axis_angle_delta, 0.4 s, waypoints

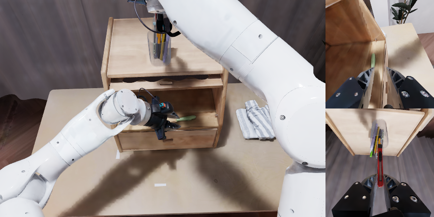R 627 20 607, 78 7 -62, -9 100 0, 13. L 503 -29 211, 24 -67 -70, -97 -14 -19, 25. Camera 9 -3 983, 58 2 -81, 0 -100 -3

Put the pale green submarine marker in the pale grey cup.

right position: -0.2 0.3 0.4; rotation: 0.30 -0.39 0.87 0.5; gripper: 0.0
left position: 2.1 0.1 -1.1; rotation: -0.47 0.68 0.56 0.7; gripper: 2.6
